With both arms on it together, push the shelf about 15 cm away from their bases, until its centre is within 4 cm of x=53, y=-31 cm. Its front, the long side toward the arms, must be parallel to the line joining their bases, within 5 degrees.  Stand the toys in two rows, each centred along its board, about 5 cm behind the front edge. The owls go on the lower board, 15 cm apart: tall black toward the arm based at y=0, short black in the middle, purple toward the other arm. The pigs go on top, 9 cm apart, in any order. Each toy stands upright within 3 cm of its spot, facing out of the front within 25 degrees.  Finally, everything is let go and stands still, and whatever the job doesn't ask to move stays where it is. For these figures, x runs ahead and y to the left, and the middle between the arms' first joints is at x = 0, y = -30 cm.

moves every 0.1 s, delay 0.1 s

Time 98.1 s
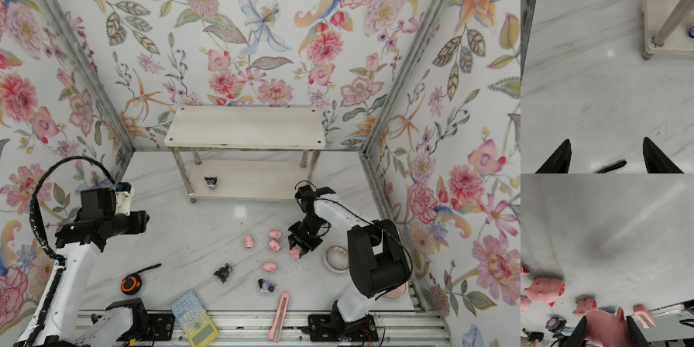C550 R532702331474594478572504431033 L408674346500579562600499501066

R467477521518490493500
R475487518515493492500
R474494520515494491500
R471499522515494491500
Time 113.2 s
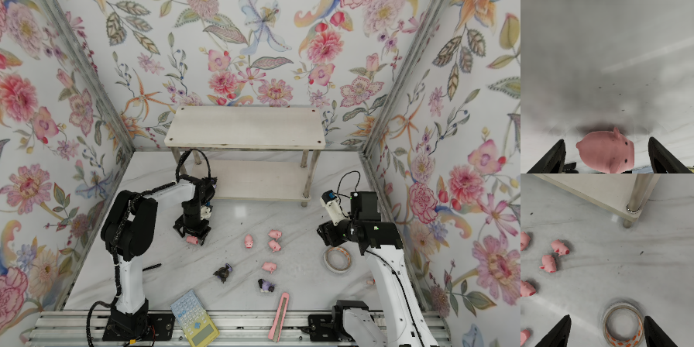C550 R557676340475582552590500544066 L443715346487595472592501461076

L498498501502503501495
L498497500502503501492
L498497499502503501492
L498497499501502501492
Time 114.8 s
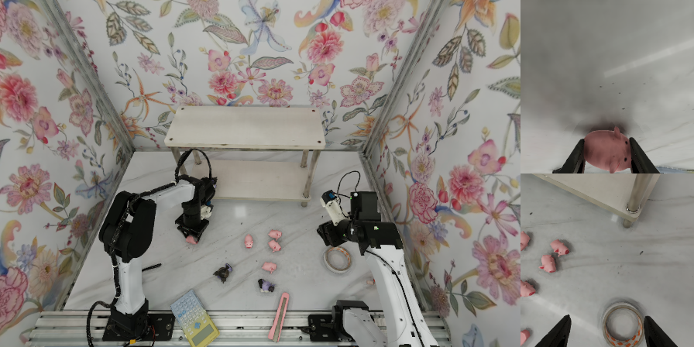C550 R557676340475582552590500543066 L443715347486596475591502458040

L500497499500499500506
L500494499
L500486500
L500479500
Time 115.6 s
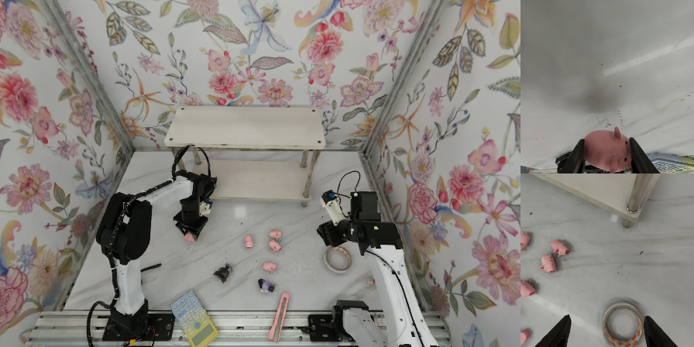C550 R557676340475582552590500543066 L443707347486596475591502458040

L500491498
L501494500
L501495502
L501495503
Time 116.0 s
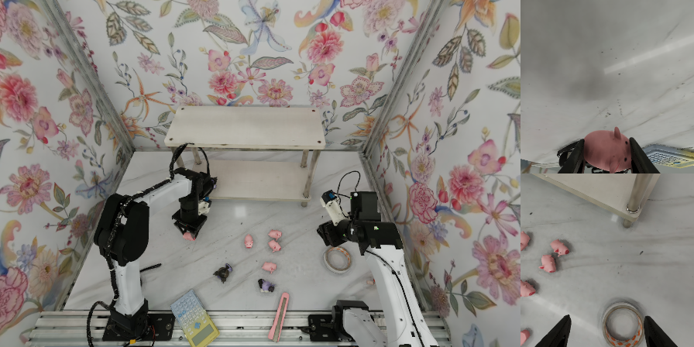C550 R557676340475582552590500543066 L443705346485595474591502458040

L502495503
L502496503
L501498502
hold
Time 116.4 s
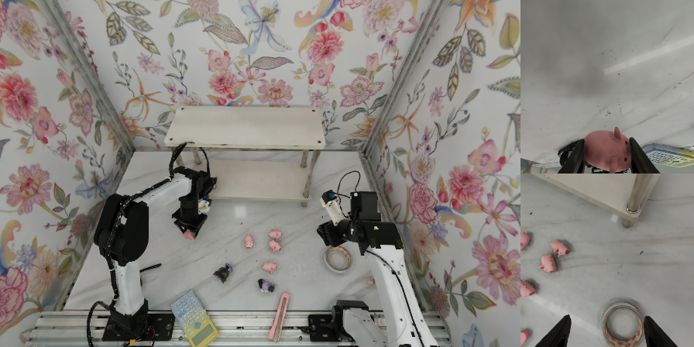C550 R557676340475582552590500543066 L443705347486596474591502458040

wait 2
L501501505505502495500
L502503510511504490500
L503506514515506486500
L503509517517507484500
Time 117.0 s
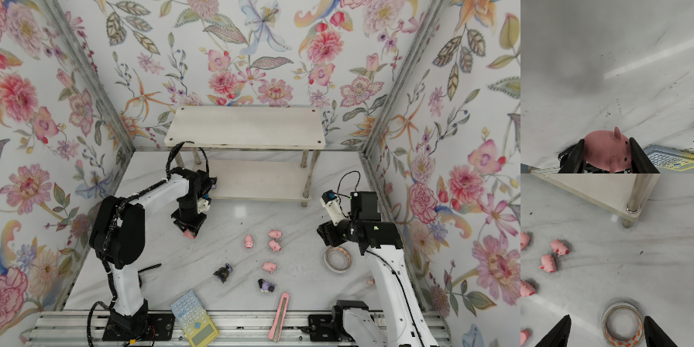C550 R557676340475582552590500543066 L443703347491598481590500457040

L505511521517508484500
L507512523516509484500
L509511523516509485500
L510510523515508486500
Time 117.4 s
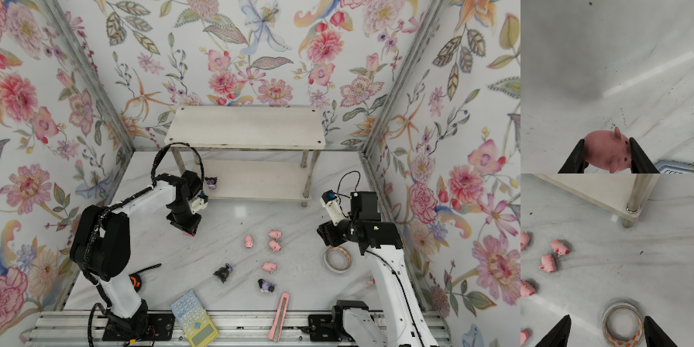C550 R557676340475582552590500543066 L442705350503600495587495452040

L509509521515508487500
L509508521514507487500
L508507520514507488500
L508505520514507489500
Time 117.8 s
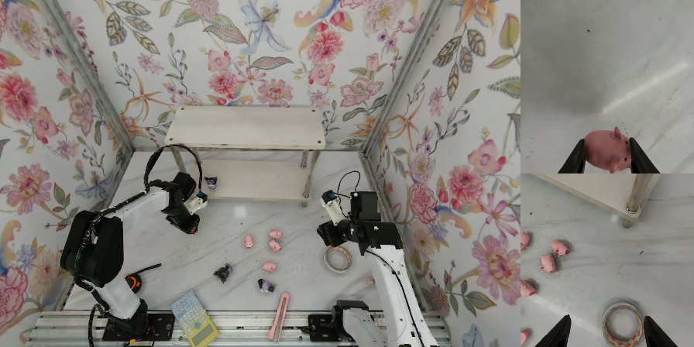C550 R557676340475582552590500543066 L443707353513599504585491447040

L509504518513507489500
L508503518513506490500
L508503517512506490500
L507503517512506491500
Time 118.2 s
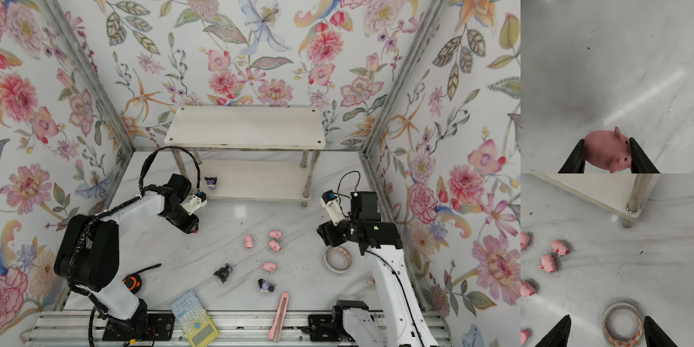C550 R557676340475582552590500543066 L443708355521597512582489444040

L507502517512506491500
L507502516513506491500
L507501516513506491500
L507501516513506491500
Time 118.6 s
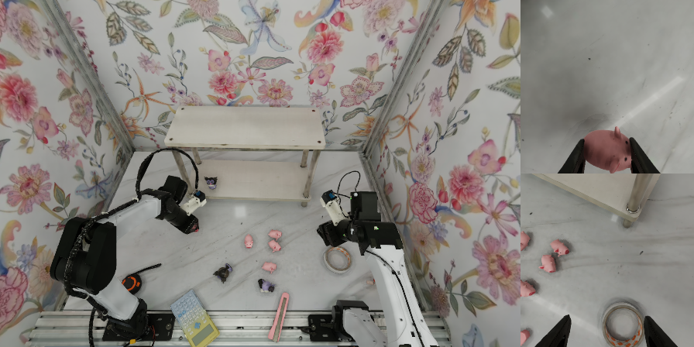C550 R557676340475582552590500543066 L444709356527595517580488441040

L507500517513506491500
L506499517513506491500
L506499516514506491500
L506498516514506491500
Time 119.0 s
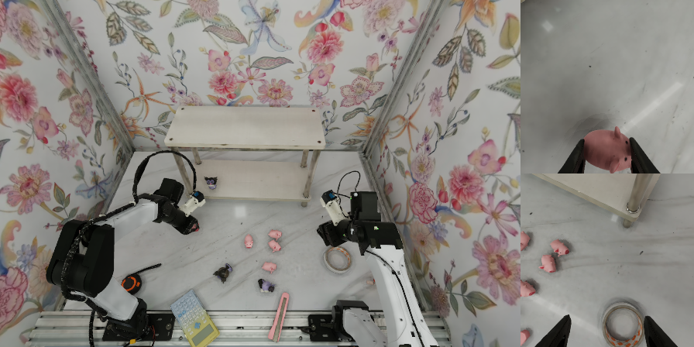C550 R557676340475582552590500543066 L444709358533592522577487438040

L507498516514506491500
L507497517514506491500
L507497517515506491500
L507496516515506492500
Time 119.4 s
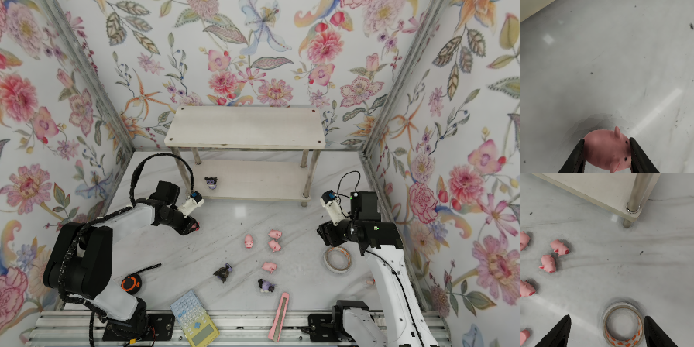C550 R557676340475582552590500543066 L444710359539588527575487436040

L507495516515506492500
L507494517515506491500
L506494517515506491500
L506494516516506491500
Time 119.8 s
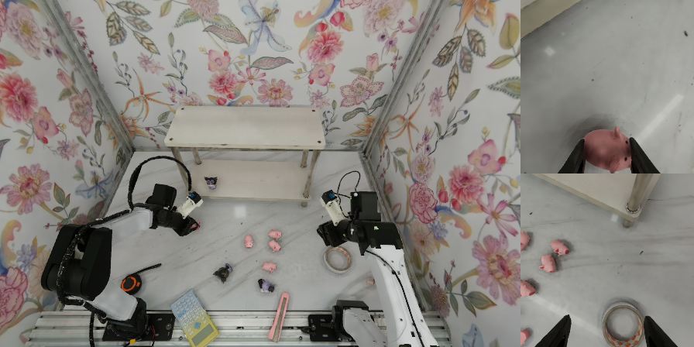C550 R557676340475582552590500543066 L444710360544584532573487433040

L507493515516506491500
L507492515516507491500
L507490515516507491500
L506489515517507491500
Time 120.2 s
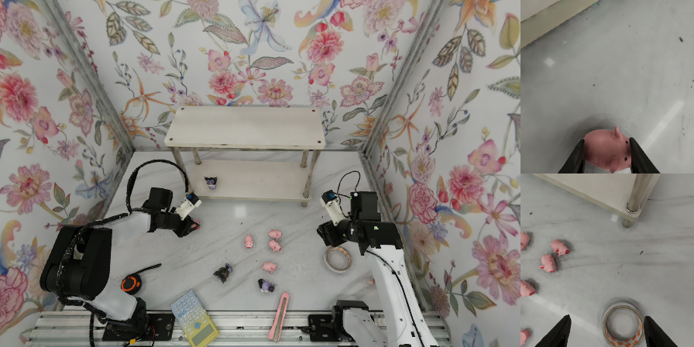C550 R557676340475582552590500543066 L444710361550579537571488431040

L506490514516506492500
L506490513516506492500
L506489513517507492500
L505489512517507492500
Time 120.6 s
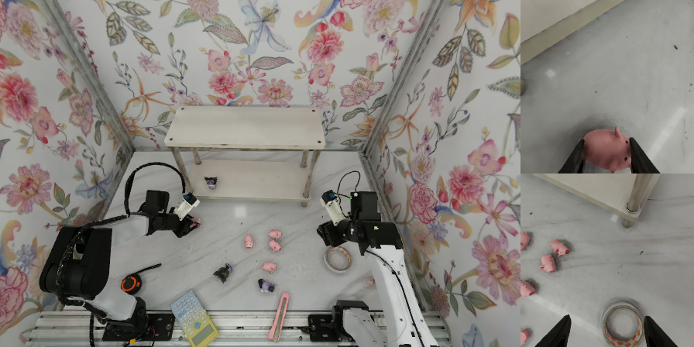C550 R557676340475582552590500543066 L444710362555573541569489428040

L505489511517507492500
L505488511517507492500
L505488510517507492500
L505488509517507492500
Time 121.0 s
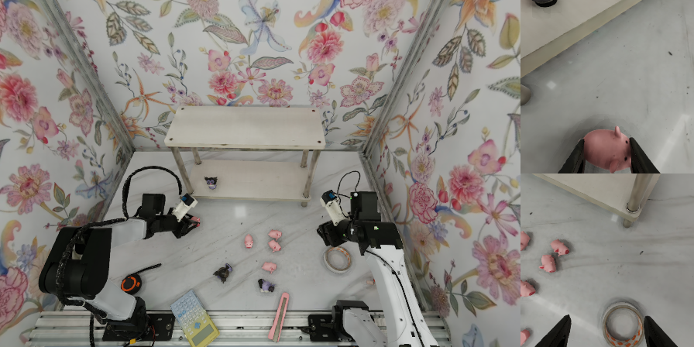C550 R557676340475582552590500543066 L444709363560566545567490426040

L505489508517507493500
L504489507517507493500
L504489507517508493500
L503490506517508493500
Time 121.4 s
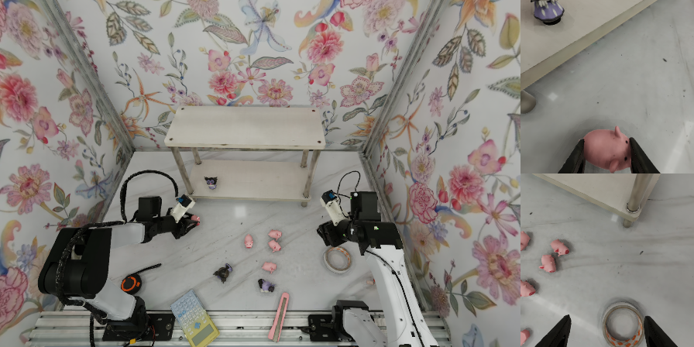C550 R557676340475582552590500543066 L444708363564559549564493424040

L504492504517508494500
L504495502516508494500
L504498502515507495500
L503500503514507495500
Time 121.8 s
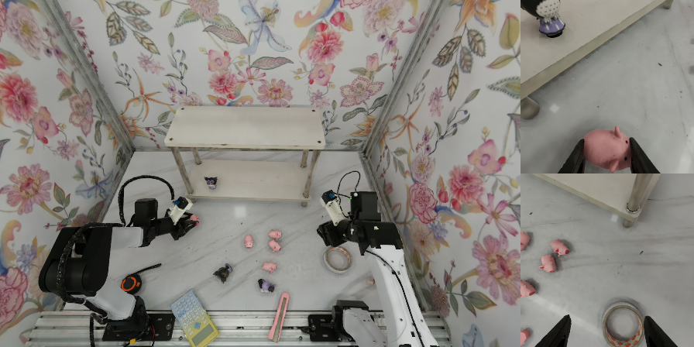C550 R557676340475582552590500543066 L443708363569552551562496422040

L504501503513506497500
L504501503511505498500
L504501503510505498500
L504502503510504498500
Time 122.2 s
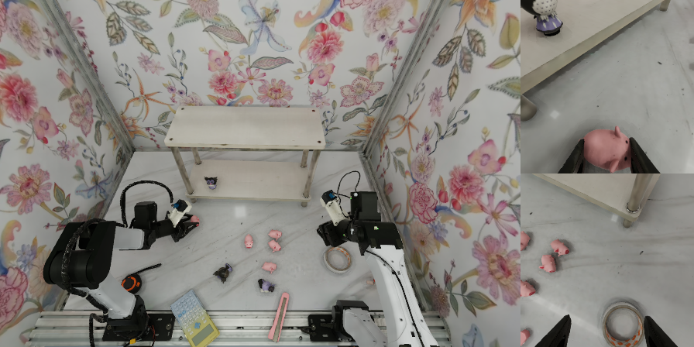C550 R557676340475582552590500543066 L443710363570549552561497421040

L503503502509504499500
L503503501508504499500
L503501502508504499500
L503502502508504499500
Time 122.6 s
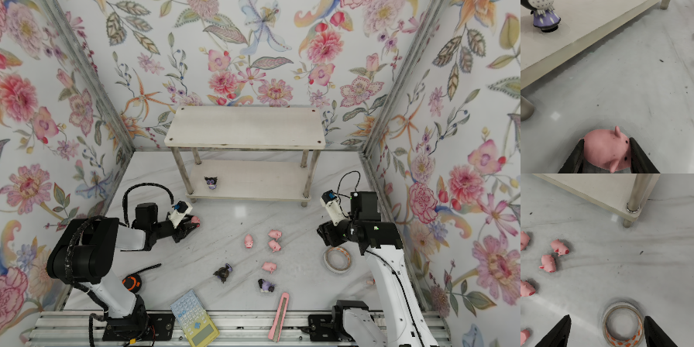C550 R557676340475582552590500543066 L444712364570548552560498420040

L503503501507504499500
L503504500507504499500
L503503500507504499500
L503503500507504499500
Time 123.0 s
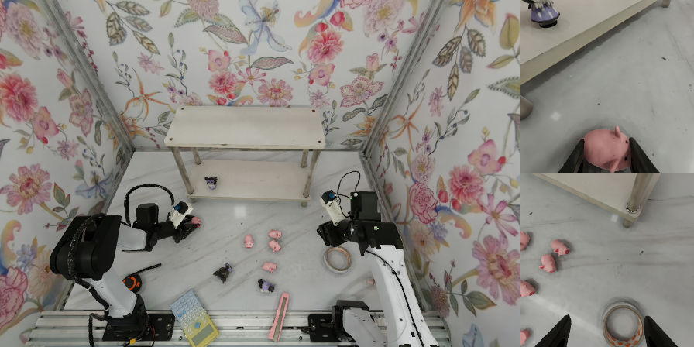C550 R557676340475582552590500543066 L444713364570548552560498420040

L503501500508504499500
L503499500508504499500
L503498500507504499500
L503498500507504499500
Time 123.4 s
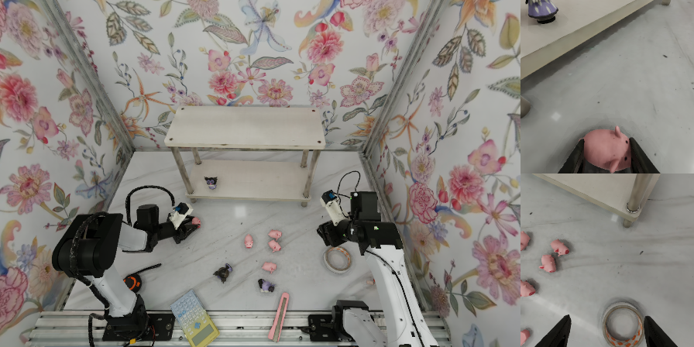C550 R557676340475582552590500543066 L444714364570548553560499420040

L503498500507504499500
L503498500506503499500
L502497501505502499500
L502497502504501499500
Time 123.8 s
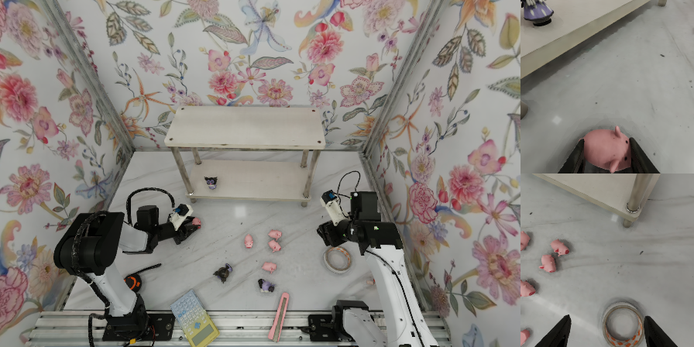C550 R557676340475582552590500543066 L444714363572545552558501419040

L501497502
L500498502
L500498502
hold
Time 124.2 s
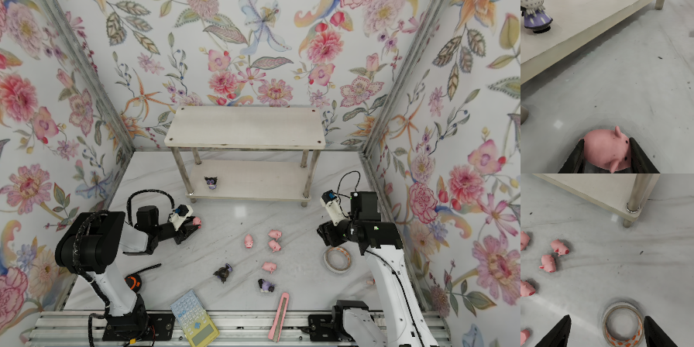C550 R557676340475582552590500543066 L444714364573543553558503418040

hold
hold
L499500500499500500533
L499500500499500500533
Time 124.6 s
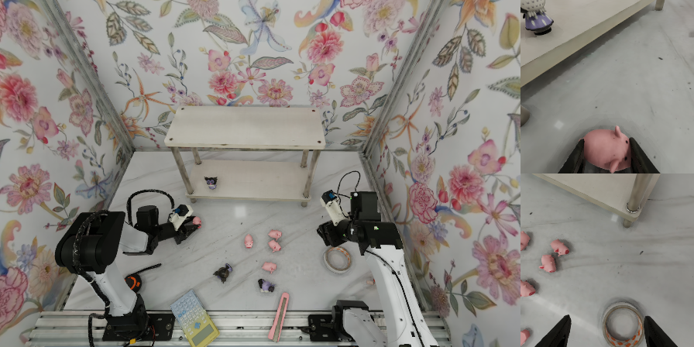C550 R557676340475582552590500543066 L444714364573543553557503418054

L499500500499500500519
hold
hold
hold
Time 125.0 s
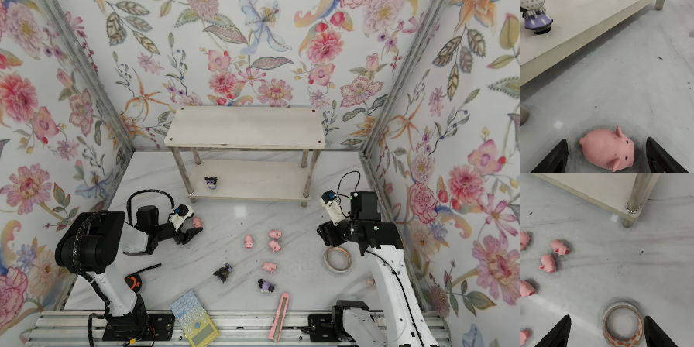C550 R557676340475582552590500543066 L444714363573544553558503418072

L494494497
L489489494
L483481489500499501500
L481476485499498502500
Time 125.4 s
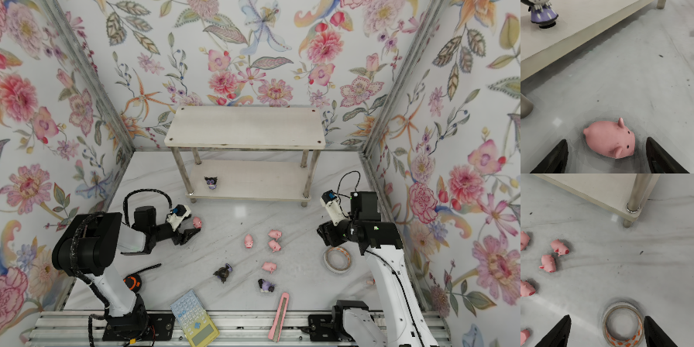C550 R557676340475582552590500543066 L441712363572544554559502420072

L491485488494493503500
L501497493488488505500
L507508499484482505500
L507511503483477505500
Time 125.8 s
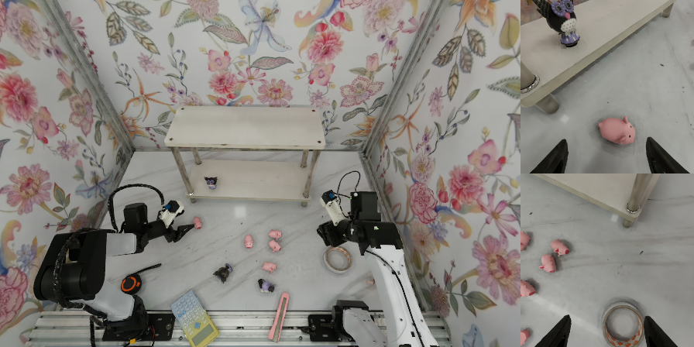C550 R557676340475582552590500543066 L440705362566549557564501424072

L501506508486472505500
L498503511489469504500
L497499512491467503500
L497498512493466503500
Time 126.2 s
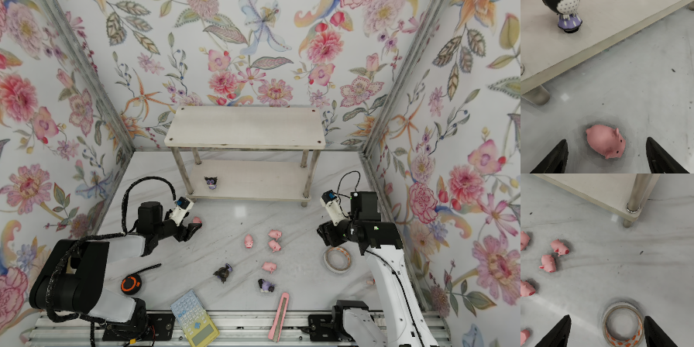C550 R557676340475582552590500543066 L445707363552559562579496439072

L496496511495465503500
L496493511497465503500
L495491511498464503500
L494490510499464504500
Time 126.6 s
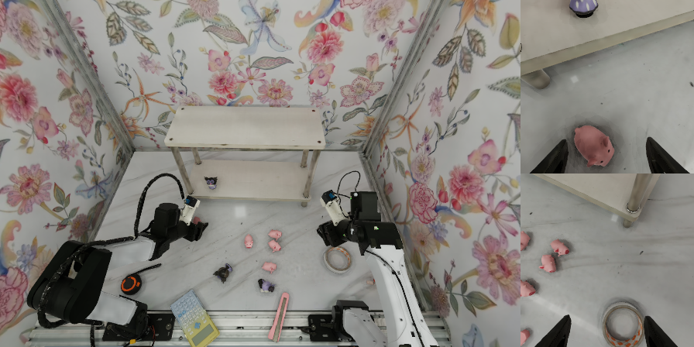C550 R557676340475582552590500543066 L449708363533566568592495460072

L493490506501464504500
L491493503501463504500
L489496499502463504500
L487498497503463504500
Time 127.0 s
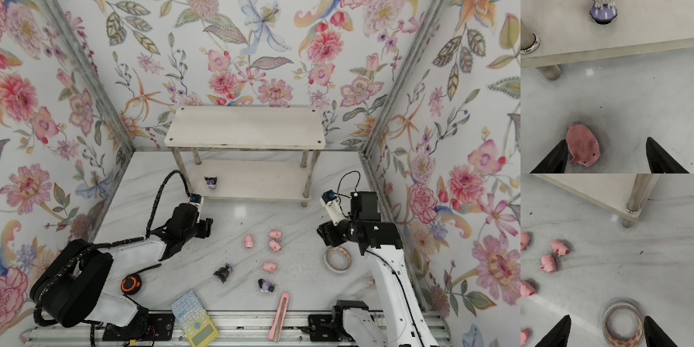C550 R557676340475582552590500543066 L452706363512568572599497486072

L486498494505463504500
L485497492506463504500
L484497491508465504500
L483497491508468505500
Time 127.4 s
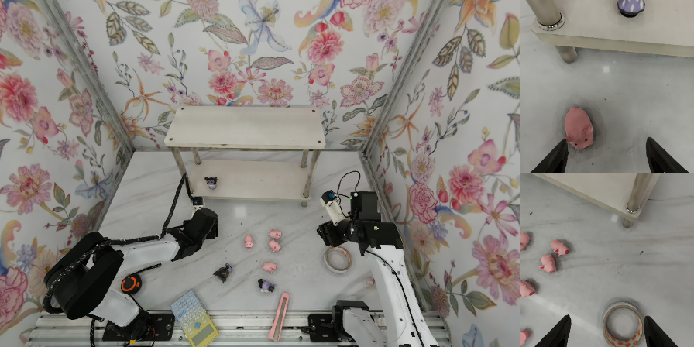C550 R557676340475582552590500543066 L454707360491567573599498514072

L482498490508472506500
L482497491509475506495
L483496491509478506495
L483496491510479506492
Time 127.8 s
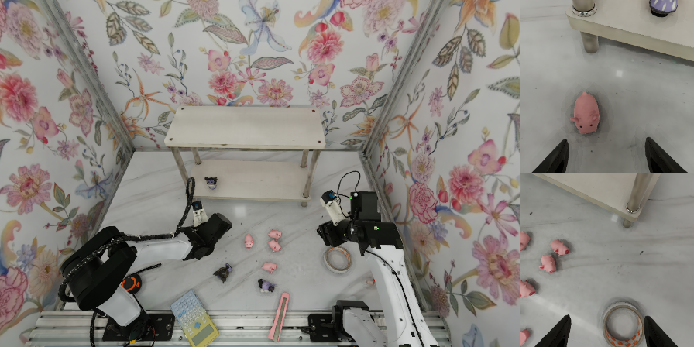C550 R557676340475582552590500543066 L453708358475565572594498534068

L485495491509481507492
L486494494508486507494
L486493496507490507500
L486493498506493507500
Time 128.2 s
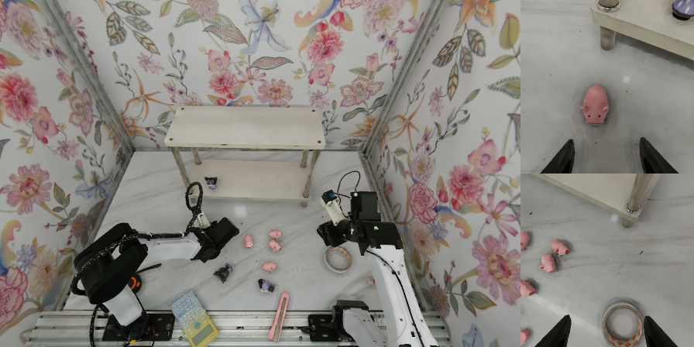C550 R557676340475582552590500543066 L452709356466562571589497545060

L488493499505495507500
L490493500505496507500
L490493500504497508500
L492494500504498507500
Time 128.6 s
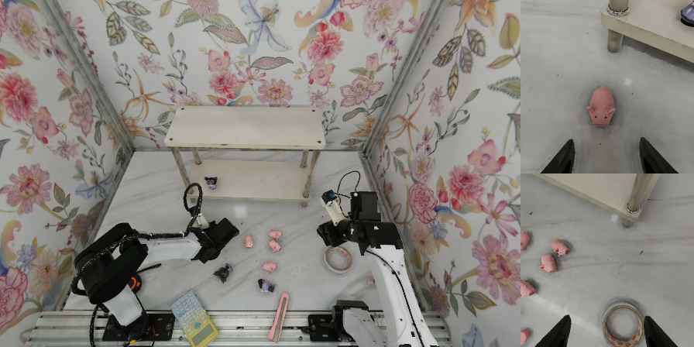C550 R557676340475582552590500543066 L451708355463560571588497547060

L494495501503498505500
L496496501502499504500
L498497501
hold
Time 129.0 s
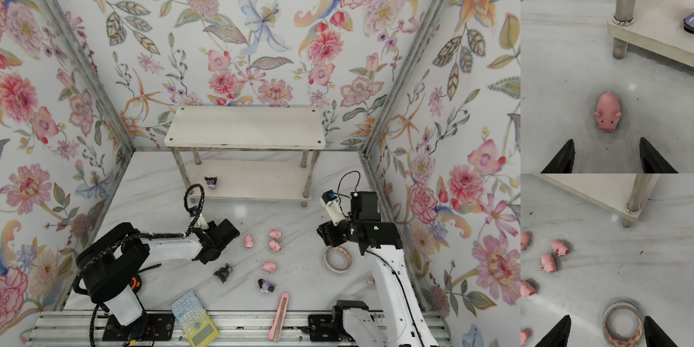C550 R557676340475582552590500543066 L449707356460557572587501549060

hold
hold
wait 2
L497508508500506499500
L494514516500511499500
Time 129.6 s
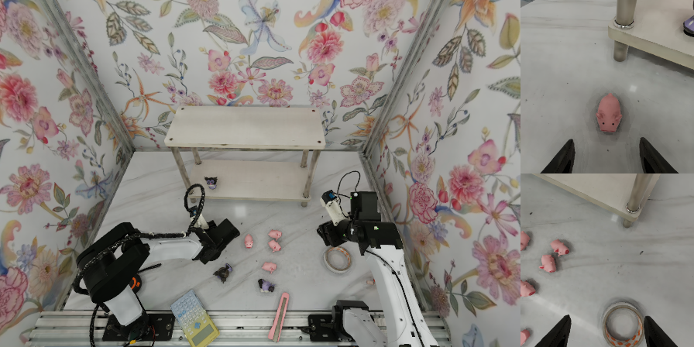C550 R557676340475582552590500543066 L450707356460556573588501548060

L491519520500511499500
L494517524500508497500
L503511524501507496500
L505512521500506496500
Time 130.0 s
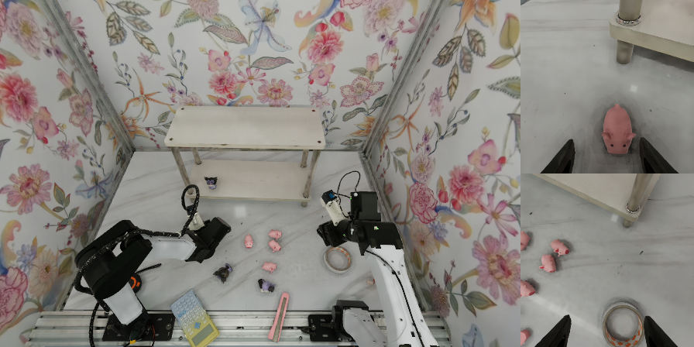C550 R557676340475582552590500543066 L444712362462555574590503544060

L505509513500505496500
L505506508500504496500
L506503504500504496495
L505504502499503496495
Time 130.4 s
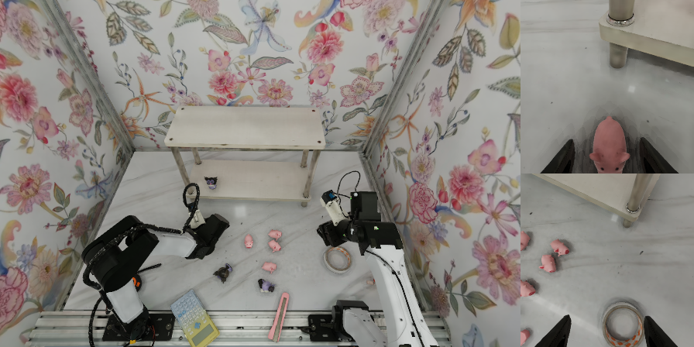C550 R557676340475582552590500543066 L445713364464555575591503542058

L504505501499503496492
L503505501499503496492
L502504501499502497492
L500503500499501498492
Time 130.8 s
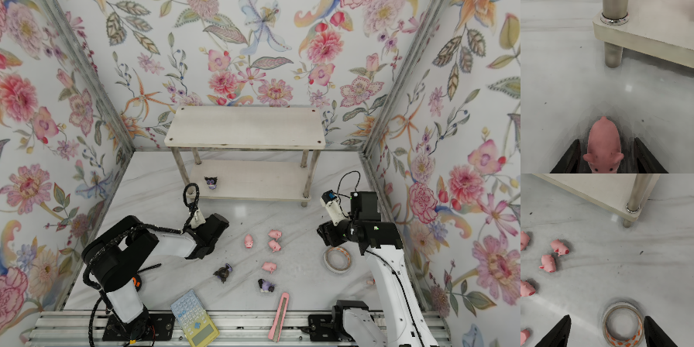C550 R557676340475582552590500543066 L445714365466556576592501540047

L501501500500501499492
L500500500500500500492
L499500500500500500492
L500499500500500500492
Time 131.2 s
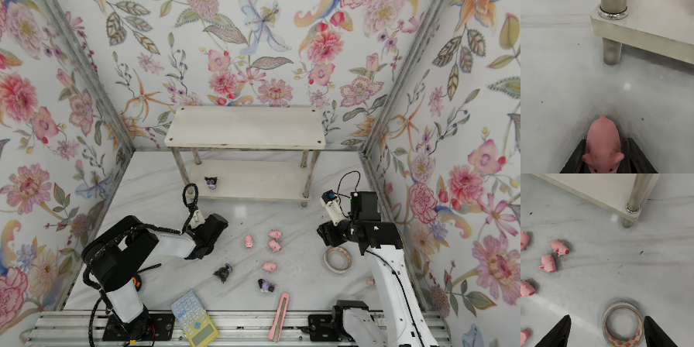C550 R557676340475582552590500543066 L446714365468557576592500539035

L500499500500500500492
L500499500500500500492
L500499500500500500492
L500499500500500500492
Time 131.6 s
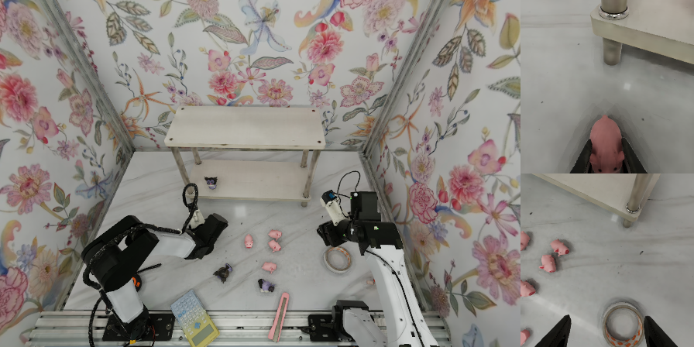C550 R557676340475582552590500543066 L446714365468557576592500539024

L500499500500500500492
L500499500500500500492
L500499500500500500495
L500499500500500500495
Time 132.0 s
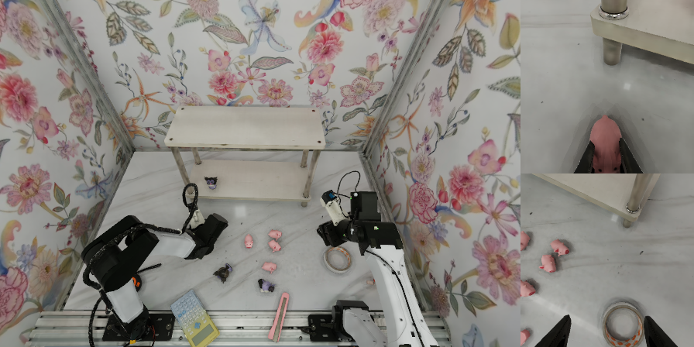C550 R557676340475582552590500543066 L446714365468557576592500539022

L500496500500500500506
L500492500
L500485500
L500478500
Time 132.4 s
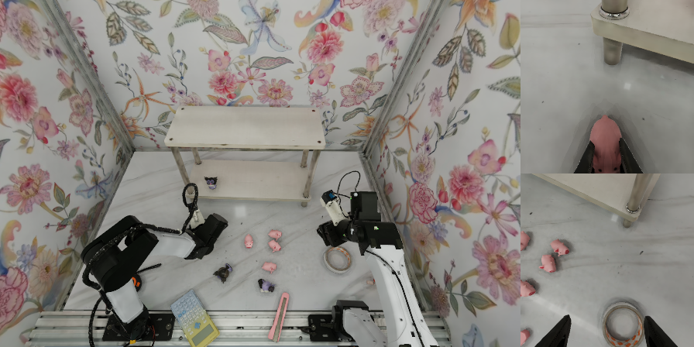C550 R557676340475582552590500543066 L445714364467557575592501539022

L501470501
L502466503
L502474502
L500485501
